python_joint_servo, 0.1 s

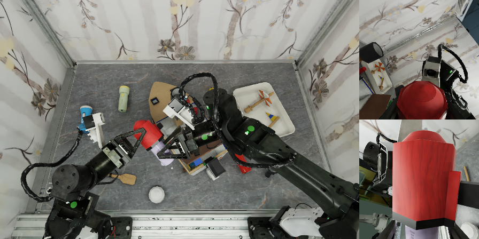R joints 45 86 79 -20 -59 26, 185 77 313, -28 93 -26, 64 -2 -77, 62. L joints -19 34 28 21 30 -72, 222 135 344, 62 -76 19, -46 -16 87, 56. Camera 2 36 858, 45 0 -89, 0 -100 0
right.servo_j([0.777, 1.499, 1.378, -0.342, -1.023, 0.460])
right.gripper.move(0.062)
left.servo_j([-0.335, 0.594, 0.486, 0.363, 0.530, -1.255])
left.gripper.move(0.056)

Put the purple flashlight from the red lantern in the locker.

right.servo_j([0.777, 1.499, 1.378, -0.340, -1.023, 0.460])
right.gripper.move(0.022)
left.gripper.move(0.016)
